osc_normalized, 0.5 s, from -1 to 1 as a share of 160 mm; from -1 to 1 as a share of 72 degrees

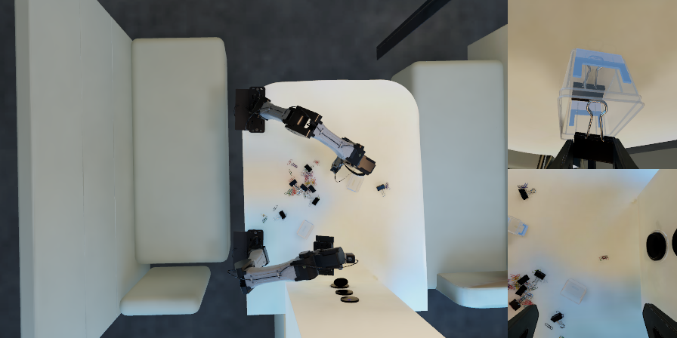R 269 -256 306, 47 -1 -88, 0 -100 2, 92. L 384 162 67, 17 33 -93, -87 49 2, 33. Camera -43 46 2005, 2 0 -100, 100 1 2

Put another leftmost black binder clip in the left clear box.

[0.000, 0.000, 0.000, 0.000, 0.000, 0.000, -1.00, 0.002, -0.001, 0.002, 0.000, 0.000, 0.000, 0.49]
